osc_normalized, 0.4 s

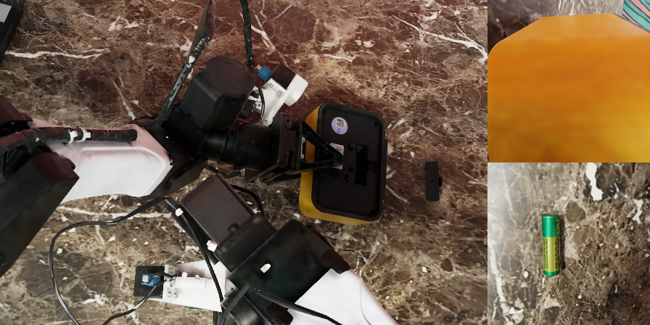R 181 7 81, -2 17 -99, 98 20 1, 34. L 369 -56 46, 14 -92 -38, 6 -37 93, 40. Camera 124 -13 754, 30 8 -95, 25 -97 0

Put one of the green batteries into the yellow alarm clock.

[-0.002, 0.000, 0.000, 0.009, 0.003, 0.006, 0.29, 0.000, 0.000, 0.000, 0.000, 0.000, 0.000, 0.49]
